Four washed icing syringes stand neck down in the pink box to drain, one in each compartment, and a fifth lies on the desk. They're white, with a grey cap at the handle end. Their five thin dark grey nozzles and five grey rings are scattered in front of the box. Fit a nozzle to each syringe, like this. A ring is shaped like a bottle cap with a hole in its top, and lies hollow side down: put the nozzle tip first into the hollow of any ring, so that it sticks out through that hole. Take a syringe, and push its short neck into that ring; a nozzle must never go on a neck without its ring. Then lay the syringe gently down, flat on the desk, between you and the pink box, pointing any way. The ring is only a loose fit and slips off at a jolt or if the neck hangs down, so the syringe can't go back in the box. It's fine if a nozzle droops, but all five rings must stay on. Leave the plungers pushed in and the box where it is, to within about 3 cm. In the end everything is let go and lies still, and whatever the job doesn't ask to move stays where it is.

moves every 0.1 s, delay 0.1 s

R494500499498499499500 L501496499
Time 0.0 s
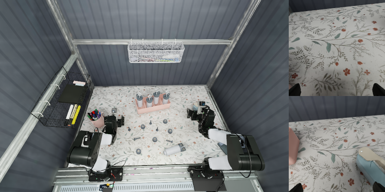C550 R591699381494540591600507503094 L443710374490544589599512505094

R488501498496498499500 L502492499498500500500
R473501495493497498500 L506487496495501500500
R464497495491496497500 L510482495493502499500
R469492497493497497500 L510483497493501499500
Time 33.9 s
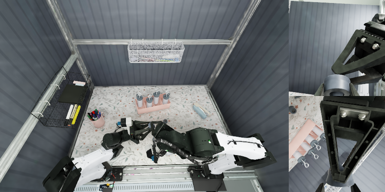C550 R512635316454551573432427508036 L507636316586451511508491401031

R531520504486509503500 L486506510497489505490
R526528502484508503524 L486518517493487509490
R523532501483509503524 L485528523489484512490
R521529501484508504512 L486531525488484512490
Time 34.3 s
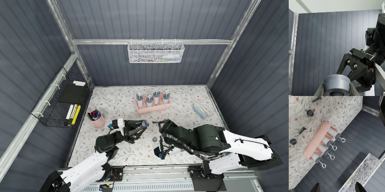C550 R520640318459560568434429523048 L500630315584448517517496402031

R521528500483508505500 L484531522488483512490
R521529499482509506500 L484534525486482513490
R519526499484508505500 L486537527485484513490
R518528498484508505500 L484535527486483513490
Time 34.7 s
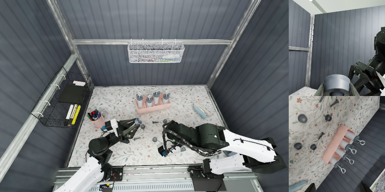C550 R529653318465573559438435543060 L491630318581452535537494407031

R518531498482508505500 L482534526486482513490
R516528499484508505500 L483529521488484512490
R515528498484508506500 L481524519489484511490
R513528497483507507500 L480523519489483511490
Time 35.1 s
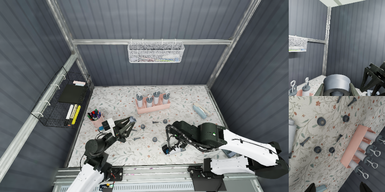C550 R536665318469582548442444560060 L484635323576461552553491416031

R512526498485507506500 L481522517490484510490
R512527498484507506500 L480522515490484510490
R511529497484506507500 L478522516490483510490
R511527498485506506500 L479521514491484509490
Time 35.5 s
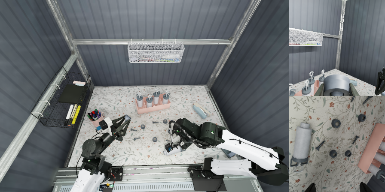C550 R542675318472589535450455574060 L478637327568469566567491426031

R511528497485505506500 L478520513491483509490
R510529497484505506500 L478520512491482509490
R510527498485504506500 L479518511492483509490
R510529497485503506500 L477518511492483509490
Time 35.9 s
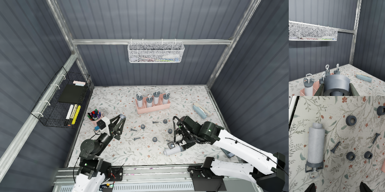C550 R548685318472593523458466584060 L472640330559476577578491438031

R508529496485503506500 L475519512492482509490
R508528496487502505500 L476517510492483509490
R505526496489501505500 L480515508493485508490
R502523497491500504500 L482514506494487507490
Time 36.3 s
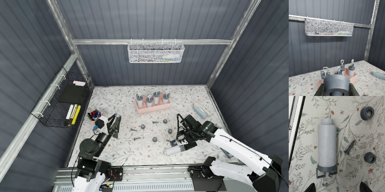C550 R554697317471595508467482593060 L464642333545483588589494454031

R501521498493500504500 L485513505494488507490
R501517499495499503500 L487512504495490506490
R501513500496499503500 L489509503496492505490
R499508500498499502500 L493508502497495504490
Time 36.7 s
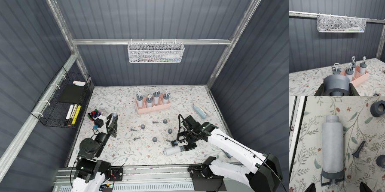C550 R555704317468595501469488594060 L460644335534488593594496465031

R499507500 L495508501497496504490
R499507499498499501500 L496507500497497504490
R500509499 L496506500497497504490
R501510499 L497505500497497503490
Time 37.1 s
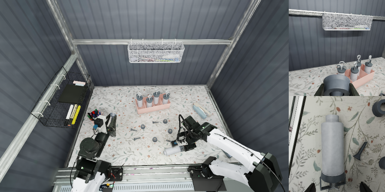C550 R555706317467594500469489595060 L458645336530490595595497470031

R501510498 L497506500497497503490
R501508499 L498506500497498503490
R500504499 L498506500498499503490
R500502500 L499506500498500503490
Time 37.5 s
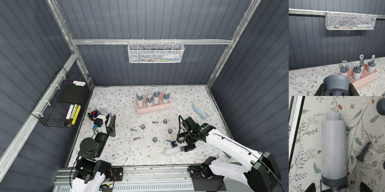C550 R555709317467594499469490595060 L457645336527491596596498473031

L501505500498501503490
R500501498 L501505499498501502490
R501502498 L502505499498501502490
R501501498 L502504499
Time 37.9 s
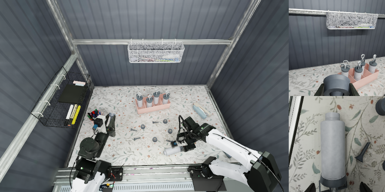C550 R555709317467594500469489595060 L456646336526492596597499474031

R501501498 L502503499
hold
hold
hold
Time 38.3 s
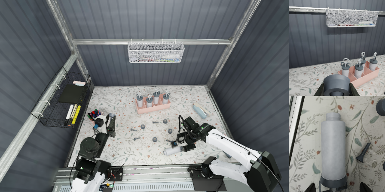C550 R555709317467594499469490595060 L456647336526493596597500474031

hold
R499504500
R497507499
R494515498
R490520498
R487524498
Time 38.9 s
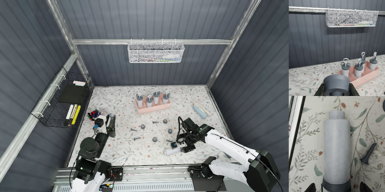C550 R555712315467595497468492594060 L456647336526493596597500474031

R485524501
R486519504502502502500
R487515507503503502500
R490509507503503502500
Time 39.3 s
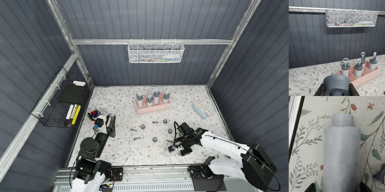C550 R552721313468594495467494594060 L456647336526493596596500474031

R492505505503502501500
R494501505503502501500
R496500504
R499500503
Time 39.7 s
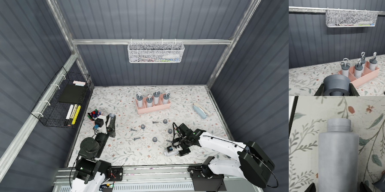C550 R551723313466594496468493594060 L456647336526493596596500474031

R499500503
R499500503
R500500502
R500500502501501499468
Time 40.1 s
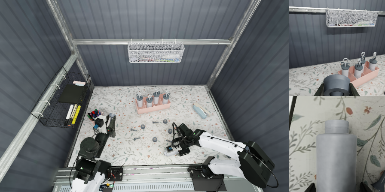C550 R550723314466594497469492595060 L456647336526493596596500474031

R501500502501500499468
R501500502501500499484
R501500501501500499486
R501500501501500499486
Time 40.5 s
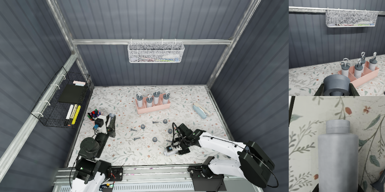C550 R550723314466594497469491595043 L456647336526493596596500474031

R501500501501500499486
R501495501 L504501501499502501490
R501491501 L508503502499503501490
R500478503 L520510506497508503490
R499467505500500502490 L529517510495511505490
R495460511500499506490 L535525514492513507490
R495461515500498509490 L538530514491514508490
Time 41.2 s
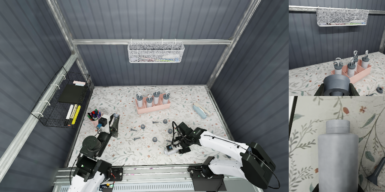C550 R550718315468595499469491595043 L463648336536496593593501464031

R495467513498497509490 L536530512492514507490
R492471516497495512490 L536530510493514507490
R489473521496493515490 L538529508493515507490
R488475524496493517490 L537526507494515507490
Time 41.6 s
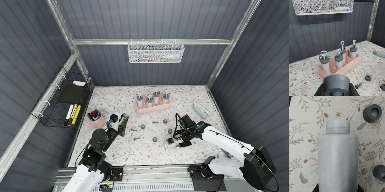C550 R550709323462593500471488595043 L475655340550507586586503450031

R486473527497492519490 L538527506494516507490
R483471529498491521490 L538526504494516507490
R483471528498491521490 L537523502495516506490
R483470529499492521490 L538521501496516505490
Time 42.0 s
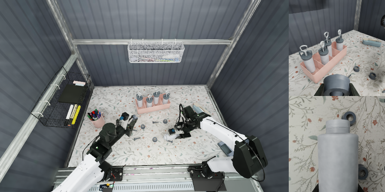C550 R549704334451587497471487595043 L487664342562519576577503436031

R484469529499492522490 L538518500496517505490
R485469527499492521490 L536513500497516504490
R484471524498493520490 L536510499498516503490
R484474518498493519490 L534509498498515503490
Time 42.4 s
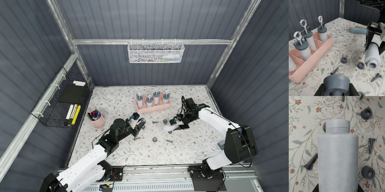C550 R546699345439579494469483594043 L499674342572531562565501424031

R484476514498494517490 L532507498499514502490
R487479510498496515490 L526506499499511502490
R487482506498497513490 L520505499499509502490
R488484503498497512490 L517504499500508501490
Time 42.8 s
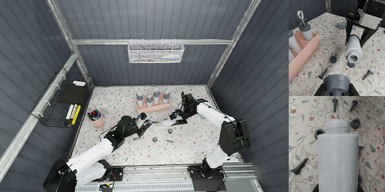C550 R543695351432573492467480592043 L508678342578536551555500416031

R488486501498498510490 L515503499500507501490
R489487501498498509490 L513504499500506501490
R489487501498499509490 L511503499500505501490
R489487502499499509490 L510503500500505501490
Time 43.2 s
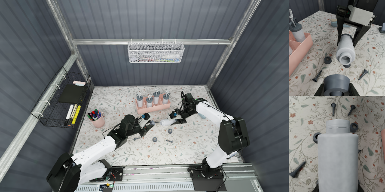C550 R542695352430571490467480592043 L512680341581537545549499413031

R488487503499499509490 L510504500500505502490
R487488503499499509490 L510504500499505502490
R488488502499499508490 L508503500500504501490
R490488502499499508490 L505503500
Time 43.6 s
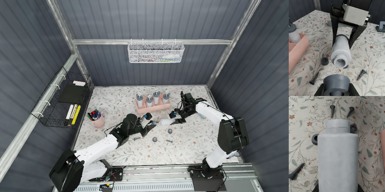C550 R541695352429570490467480592043 L514681341582538542546499411031

R491487501499499508490 L503503500
R492487501499499508490 L502503500
R492488501499499507490 L502503500
R493489501499499506490 L502503500
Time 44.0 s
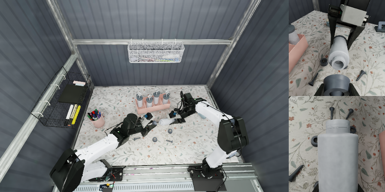C550 R540694353428569490468479592043 L515680341583538541545499411031

R495493500499499505490 L501503500
R497496498498499503490
R499499498
hold
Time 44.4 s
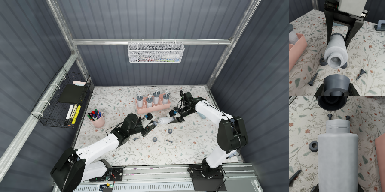C550 R538692353424564489468478592043 L515681341583539540544499410031

hold
hold
hold
hold
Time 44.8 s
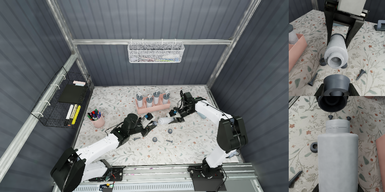C550 R538692353424564488468479592043 L515681341583539540544499410031

hold
R499500499
R497499498
R493498496
R489497493
R487496492
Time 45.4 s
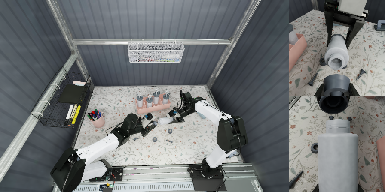C550 R537691352424564487467480592043 L515681341583539540544499410031

R487495493
R489495493502502499490
R489495493502503499490
R493496494502503499490
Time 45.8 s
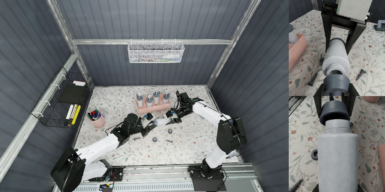C550 R532691350424564486466480592043 L515681341583539540544499410031

R496497496502503499490
R495498496
R494499495
R493500495
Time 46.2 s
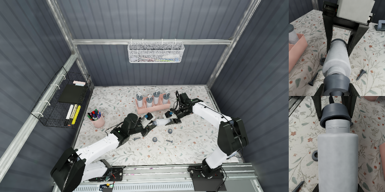C550 R532691349425564487468482593043 L515681341583539541544499410031

R493500495503500500490
R493499495503500501490
R494499495503500501490
R493499495503500501490
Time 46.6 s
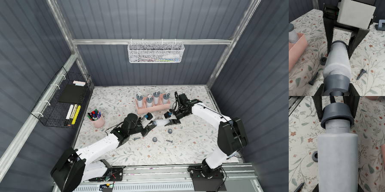C550 R531692349425565487468482593043 L515682341582539541545499411031

R493499495504500501490 L501498499500500500490
R492497495504499500490 L502497500499500502490
R491494495505499498490 L502496500499500503490
R491491495506498497490 L502495500498501505490
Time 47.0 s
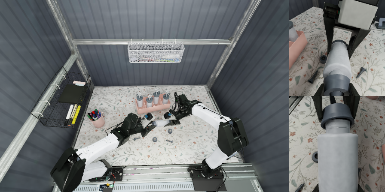C550 R530693348425565487468482593043 L514683341582541540545499411031

R491489496507498497490 L503494500498501506490
R490486496507498497490 L504493501499501506490
R490485496507498497490 L504492500499501506490
R491486495506498498490 L504493499500501504490
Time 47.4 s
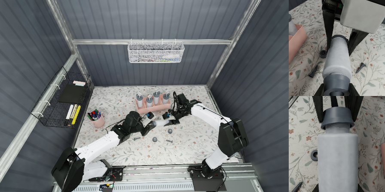C550 R529692349429569489467480592043 L514683341578550538546497411031

R491488494505498499490 L504493499
R493490495504498501490 L505493500
R494490496503498501490 L505493501503502499490
R496490498503499502490 L505492502503501499490
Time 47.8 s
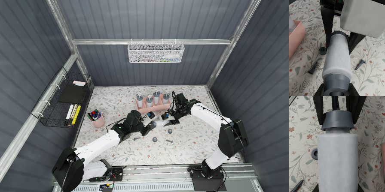C550 R529692348431572489466480592043 L514683341576554537545497411031

R498491499503499502490 L504492502503501499490
R498492499503498503490 L504493501503501499490
R497492499503498503490 L504493501503501498490
R496492499504499503490 L503493501503501498490
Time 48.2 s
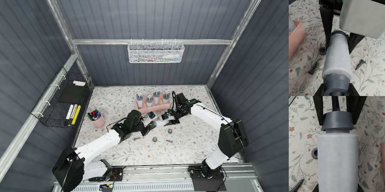C550 R530691348431572489465480592043 L514683341576554537545498411031

R496492499504499503490 L503493502503500498490
R496492499503499503490 L503493502502500498490
R496492499503499503490 L502493502
R496493499503499502490 L502494502
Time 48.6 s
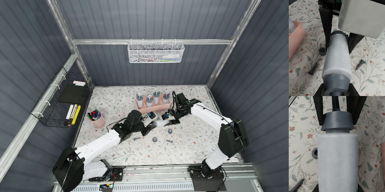C550 R530691348431572489465480592043 L514683341576554537545498411031

R496494498502499502490 L502495501
R498498499
R498499498
R497499498
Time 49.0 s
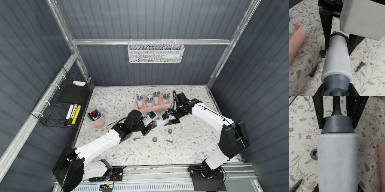C550 R529690348430571491465478591043 L515682341577552538544499410031

R497499498 L499499500500500500531
R498500498 L499499500500500500531
L493499497499500501520
R504501503 L483508492496499504500
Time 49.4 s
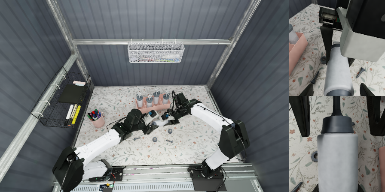C550 R528689347430570489464477590043 L517677342579547539543501410061

R506504502 L472506486494498506500
R507507499500503498490 L464503482493498506500
R502514488498505496490 L456507482490496509500
R498521477496508494490 L454513483486494512500
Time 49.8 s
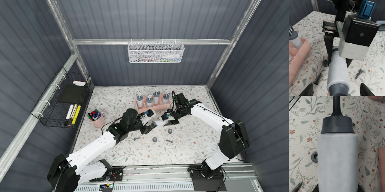C550 R528689347429570490464477590043 L514671340581543540543503410061

R491524471495511492490 L458524487483493515500
R485524472496513490490 L462531490481492517500
R483523477497516490490 L464537491479491517500
R490518491499515492490 L471536490482492515500
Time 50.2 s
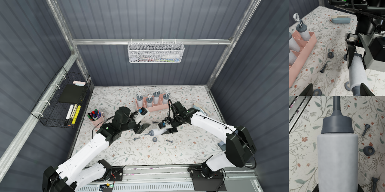C550 R523695333433573487466485593043 L503666339576549543549501413061

R488518494499516492490 L470535493482491515500
R483518494499517491490 L468534494481489516500
R477521488499517490490 L464533497481487517500
R484518492499515492490 L469532496482488515500
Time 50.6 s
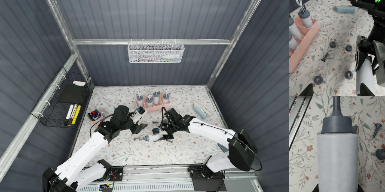C550 R517699325437577490473490596043 L498669339570558543554498416061

R483518498499517492490 L467535494481488516500
R478520499499518491490 L466535493480487516500
R471523494499518490490 L462534494479486517500
R476519498500515492490 L467531492482488515500
